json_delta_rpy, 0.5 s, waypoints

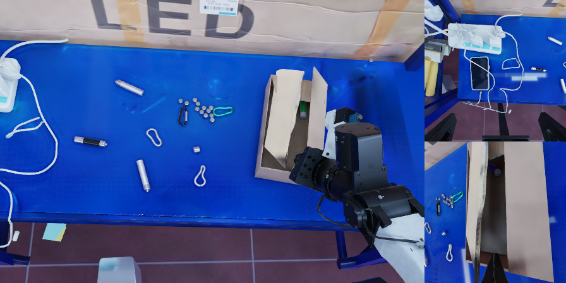R 272 -235 90, 57 25 -78, -18 -89 -42, 0. L 274 353 296, 44 0 -90, 0 -100 0, 95. Camera 0 -1 853, 37 -9 -92, -3 -100 8

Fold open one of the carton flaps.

{"right": {"position": {"x": 22.6, "y": 19.0, "z": -7.1}, "rotation": {"roll": -0.7, "pitch": -1.5, "yaw": -0.2}}}
